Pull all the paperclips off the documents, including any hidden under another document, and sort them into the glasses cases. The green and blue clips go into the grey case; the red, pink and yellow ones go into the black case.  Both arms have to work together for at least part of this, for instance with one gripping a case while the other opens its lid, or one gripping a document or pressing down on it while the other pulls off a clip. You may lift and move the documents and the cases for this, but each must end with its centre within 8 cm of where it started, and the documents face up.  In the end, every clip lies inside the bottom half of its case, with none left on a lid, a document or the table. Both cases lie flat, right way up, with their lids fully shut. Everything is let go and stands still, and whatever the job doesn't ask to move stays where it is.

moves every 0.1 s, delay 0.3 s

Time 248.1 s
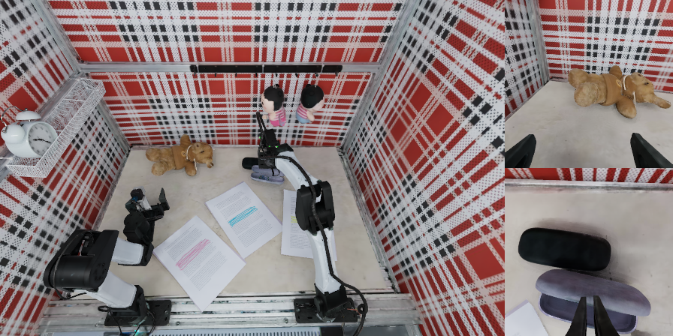C551 R520703426496583556600501506009 L403691376483503598598496517091

R499518494
R498514489499500502500
R496501486
R494486486503500503500
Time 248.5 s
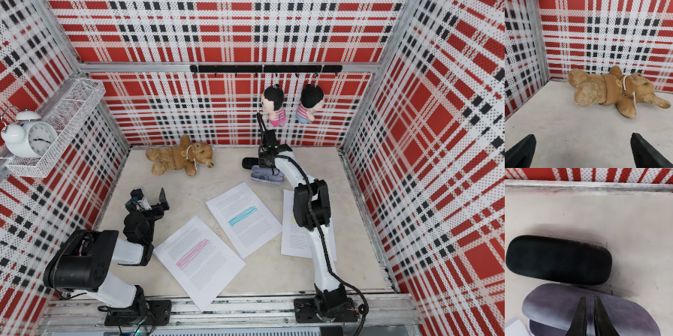C551 R521709429497584555600500506009 L403691376483503598598496517091

R492478487506500504500
R489478487506500504500
R489485487506501504500
R490492488505501504500
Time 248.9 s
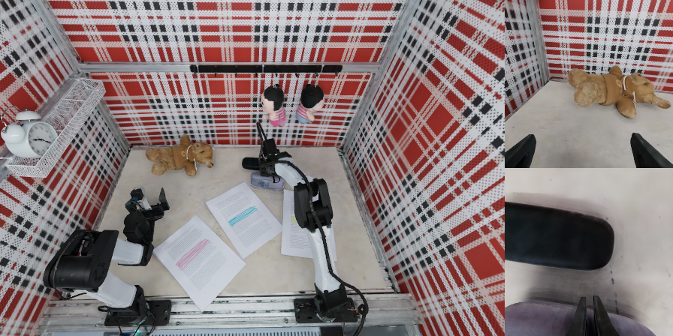C551 R522717423498586550600499506009 L403691376483503598598496517091

R492499489504501503500
R494504490502501503500
R495509489
R497514487499501502500
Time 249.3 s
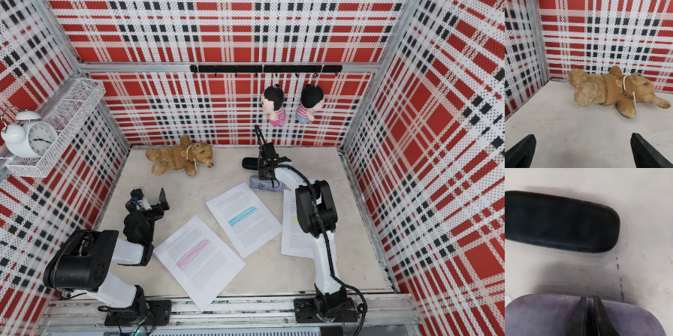C551 R520715418496585553600500507009 L403691376483503598598496517091

R498513487497501501500
R497510489497500501500
R497504492
R498502494
